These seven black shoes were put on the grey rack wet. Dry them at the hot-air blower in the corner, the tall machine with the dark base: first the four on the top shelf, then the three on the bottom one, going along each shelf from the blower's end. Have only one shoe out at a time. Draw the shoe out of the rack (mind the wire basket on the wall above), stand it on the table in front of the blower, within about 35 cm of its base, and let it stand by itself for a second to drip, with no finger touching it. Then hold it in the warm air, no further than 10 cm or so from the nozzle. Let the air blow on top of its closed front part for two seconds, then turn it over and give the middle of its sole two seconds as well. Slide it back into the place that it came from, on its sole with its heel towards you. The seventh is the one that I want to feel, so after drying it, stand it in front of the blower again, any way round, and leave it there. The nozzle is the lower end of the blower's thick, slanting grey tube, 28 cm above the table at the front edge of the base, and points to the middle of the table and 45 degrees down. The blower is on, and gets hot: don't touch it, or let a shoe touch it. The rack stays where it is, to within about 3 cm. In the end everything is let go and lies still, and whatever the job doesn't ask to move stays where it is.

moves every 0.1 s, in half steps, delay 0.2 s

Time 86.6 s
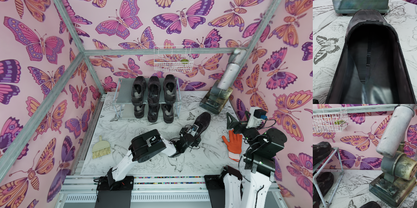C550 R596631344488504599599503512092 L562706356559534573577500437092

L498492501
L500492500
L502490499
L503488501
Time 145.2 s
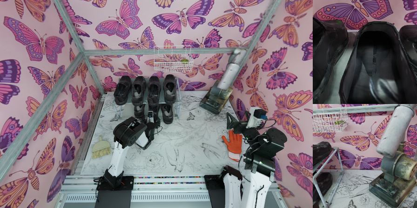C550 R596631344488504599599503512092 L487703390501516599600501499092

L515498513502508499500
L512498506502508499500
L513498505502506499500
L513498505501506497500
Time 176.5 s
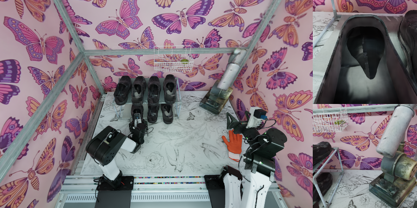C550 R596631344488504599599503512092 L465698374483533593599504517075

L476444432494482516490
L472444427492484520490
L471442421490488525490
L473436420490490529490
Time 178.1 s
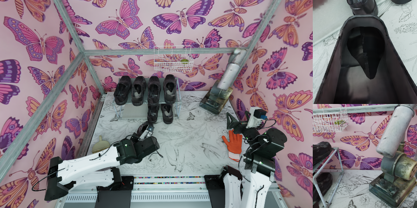C550 R596631344488504599599503512092 L481673328506570571587532462075

L674426530517528428490
L681418540522526425490
L680410552531524425490
L675408561538522427490
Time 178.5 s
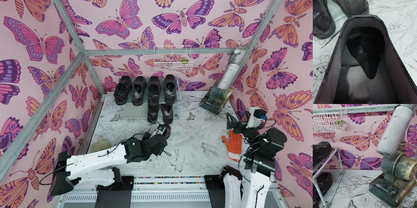C550 R596631344488504599599503512092 L502674328530571564585511448075

L669408571546520425490
L665404577552518422490
L662404580558516422490
L658398582563516419490
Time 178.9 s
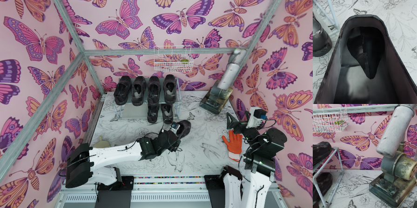C550 R596631344488504599599503512092 L526676335551558563579498438075

L649404580566516420490
L638410581568514419490
L624422574568512424490
L612424568564510425490
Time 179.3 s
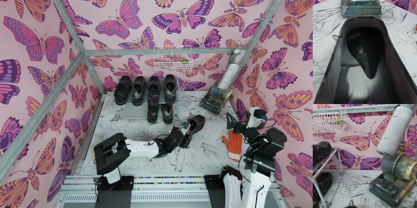C550 R596631344488504599599503512092 L546686345564540565572496431075

L589426553558508431490
L567426539548506437490
L539410521539502446490
L527398514532500451490
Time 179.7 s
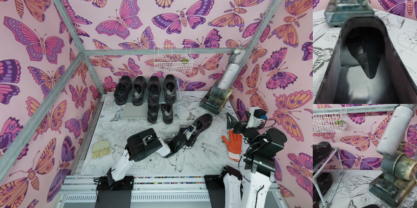C550 R596631344488504599599503512092 L560703354571525566568499427075

L519398511526500457490
L515408508522500463490
L512440506513500476490
L508472503508500489490
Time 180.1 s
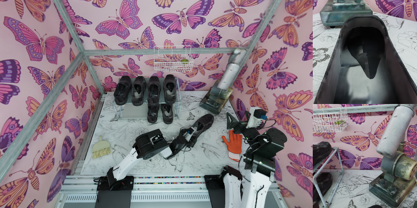C550 R596631344488504599599503512092 L562708355573518566567499426075

L508488498505500496490
L507504492502502499490
L506502493
L506500493
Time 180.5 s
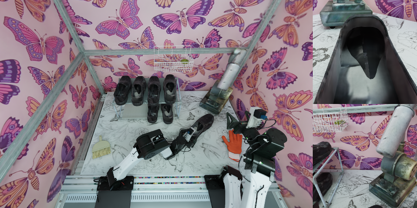C550 R596631344488504599599503512092 L562709355573517566567499426075

L505500496
L505498496
L505500496500500500519
L506498493500500500519
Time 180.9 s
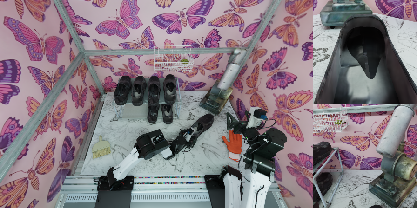C550 R596631344488504599599503512092 L562709355573517566567499426075

L505498496500500500517
hold
hold
hold
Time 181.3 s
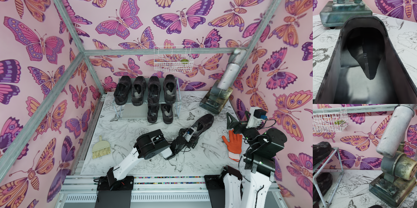C550 R596631344488504599599503512092 L562709355573517566567499426092

hold
hold
hold
hold
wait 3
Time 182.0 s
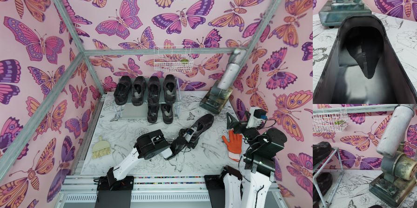C550 R596631344488504599599503512092 L562709355573517566567499426092

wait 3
L499500503500500500460
L499502503500500500460
L499502503500500500460
L500502500500502500460
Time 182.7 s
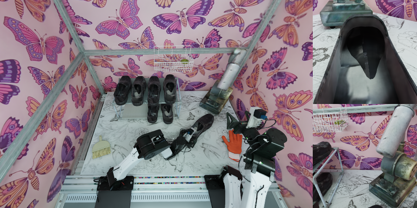C550 R596631344488504599599503512092 L562709355573517566567500426075

L505442506506500490460
L510382511510498480490
L506356508504496489490
L502334508498494501490
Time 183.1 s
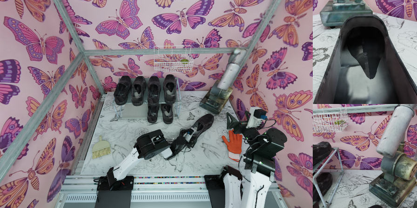C550 R596631344488504599599503512092 L562709355573517566567500426075

L504308514494490507490
L511294519493486508490
L524298526494486505490
L524316526494486505490
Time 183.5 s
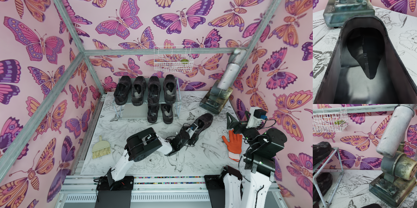C550 R596631344488504599599503512092 L562697356568531566569503428075

L514358524492486511490
L504392522491486518490
L512378525498488505490
L524356531506490488490
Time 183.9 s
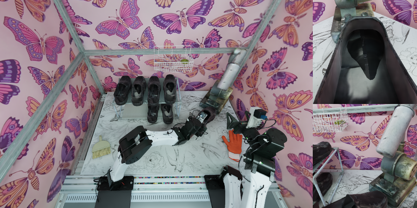C550 R596631344488504599599503512092 L567678360561542567572506431075

L524378528509492482490
L514408520511494481490
L502436514510494484490
L502446514508494485490
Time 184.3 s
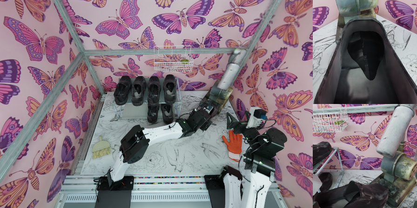C550 R596631344488504599599503512092 L571666362558546567573507432075

L505440515511494481490
L506432517512494479490
L508428516514494478490
L509430514512496479490
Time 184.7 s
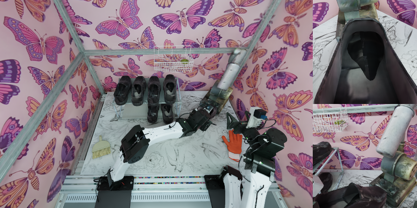C550 R596631344488504599599503512092 L570668362556549567573508432075

L511434510512498479490
L508444507508498480490
L505458502507500486490
L502472499503500492490
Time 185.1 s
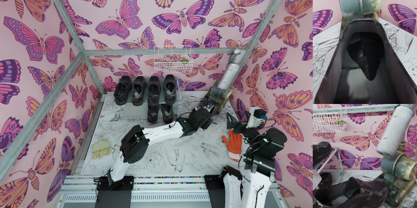C550 R596631344488504599599503512092 L571664364557544569575507434075

L499480498
L496484497
L496486497
L496488497
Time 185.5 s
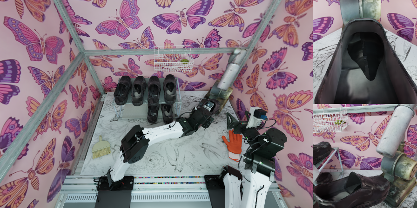C550 R596631344488504599599503512092 L572662364559540570575505434075

L498492496
hold
hold
L500506500
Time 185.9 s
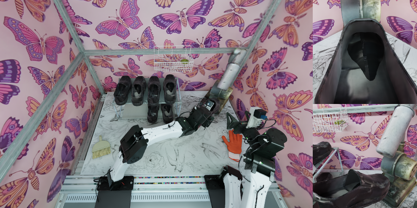C550 R596631344488504599599503512092 L571659364559539571575504434075

L500506500
L500506500
L500506500
L500508500
L501508497
L501508497
L500506500
L500506500
L500506500
L502504499
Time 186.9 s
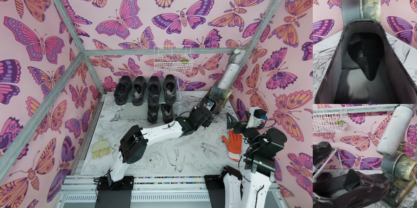C550 R596631344488504599599503512092 L571659364559539570575504434075

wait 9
L503492507496482469490
L507480514491464438490
L505502515484446410490
L503532507476438394490
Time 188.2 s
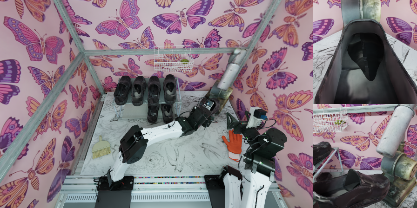C550 R596631344488504599599503512092 L571658364559537571577499436075

L506568504471438383490
L508596507468442380490
L506600513467446379490
L502588514469450375490
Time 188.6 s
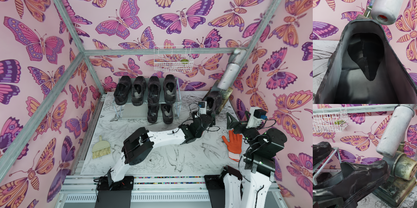C550 R596631344488504599599503512092 L574658364552517584579454460075

L503562516472456372490
L510538517477462367490
L516516515481470363490
L518510514484476364490
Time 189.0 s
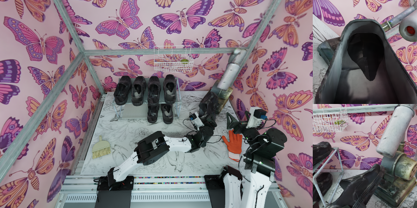C550 R596631344488504599599503512092 L577673366537505593547413485075

L519514511484484368490
L522524509484490373490
L524532509486498383490
L528536509490504390490
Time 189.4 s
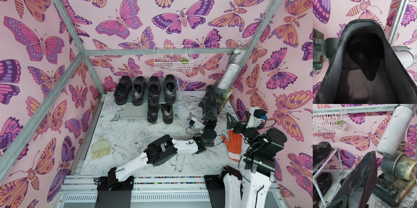C550 R596631344488504599599503512092 L581669369522488597480402493075

L528542502493508419490
L527546501495510447490
L525552497496510478490
L524552495496510495490
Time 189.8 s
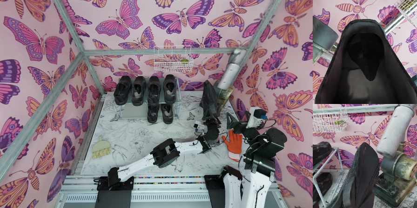C550 R596631344488504599599503512092 L583666371509480598429430493075

L526556494497510508490
L528556493498510514490
L528556493497510517490
L528556493497510517490
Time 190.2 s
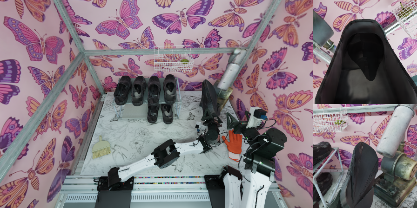C550 R596631344488504599599503512092 L582665372507480598420440493075

L528554493497510517490
L524548495500508518490
L519536498501508515490
L512518501501504511490
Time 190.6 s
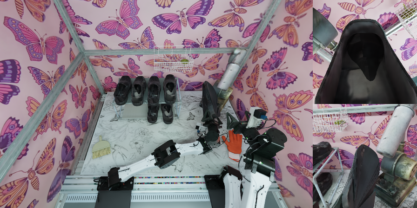C550 R596631344488504599599503512092 L584669371508481598421439495075

L504500503
L498486501
L496482502
L495484503
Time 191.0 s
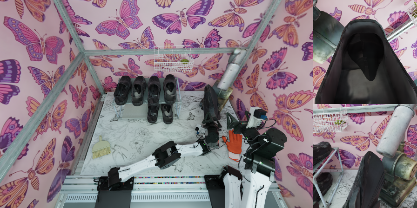C550 R596631344488504599599503512092 L586674370513482598426433498075

L495484503
L495486503
L495492503
L495498503
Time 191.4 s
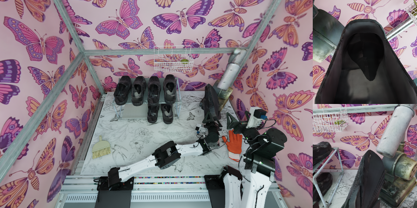C550 R596631344488504599599503512092 L586673370513482597425433498075

L495498503
L496500500
L496500500
hold
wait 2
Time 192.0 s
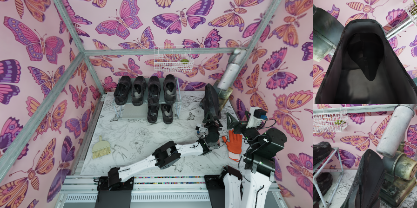C550 R596631344488504599599503512092 L586672370513481597425434497075

hold
hold
hold
hold
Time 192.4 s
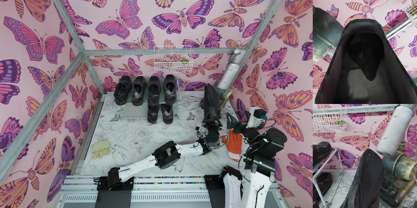C550 R596631344488504599599503512092 L586672370512481597424435497075

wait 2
L497504493503498530490
L490506485508494558490
L481510474512494594490
L474482464518498607490
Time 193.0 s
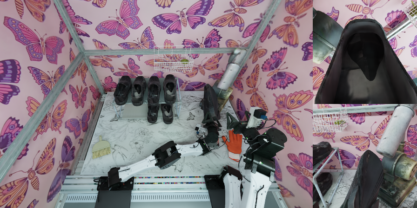C550 R596631344488504599599503512092 L585676370513482598430429496075

L470448455526506611490
L474424450534514610490
L474428450542522611490
L472444451545526614490
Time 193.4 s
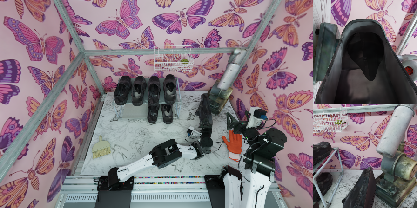C550 R596631344488504599599503512092 L579689366521491597485401494075

L470464455551530617490
L467472458557532619490
L465474464565538618490
L461470474571542612490
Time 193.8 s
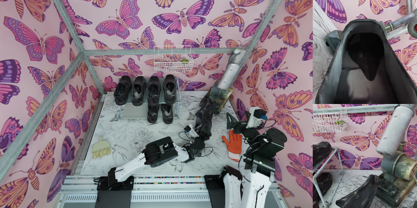C550 R596631344488504599599503512092 L573690358541495591544414476075

L458470491574542600490
L460472499575542588490
L472480507566536564490
L483486510556530544490
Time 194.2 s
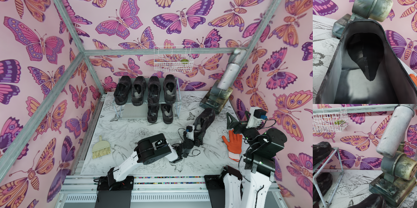C550 R596631344488504599599503512092 L565697354562508578575465444075

L495488509539518517490
L501492506526508499490
L501508502514500493490
L497524504506498495490
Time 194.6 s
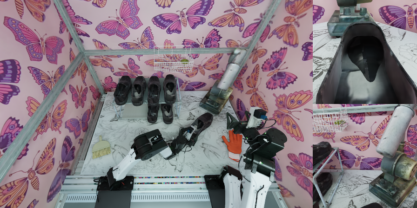C550 R596631344488504599599503512092 L562702356571513569570498428075

L492542502500496504490
L487572500493496517490
L483586497489496523519
L479600497485496529519
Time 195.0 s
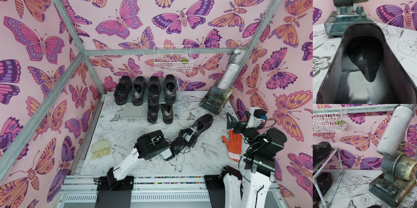C550 R596631344488504599599503512092 L562705355573510568568500427075

L467590487486496527517
L457572479490494520500
L435558462491494518500
L422540453493494514500
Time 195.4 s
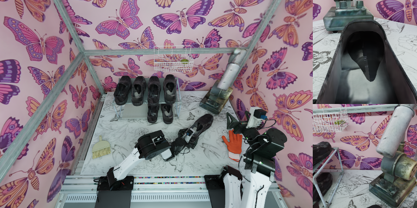C550 R596631344488504599599503512092 L561709354572513568568501427092

L415494437495496509500
L409460426499498507500
L423428435502498499500
L442408452505496491500
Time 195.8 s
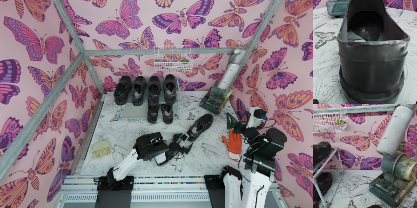C550 R596631344488504599599503512092 L550712346573519566567502426092

L458426471505494491500
L462454480503494496500
L469496490498492505500
L474520497496492511500
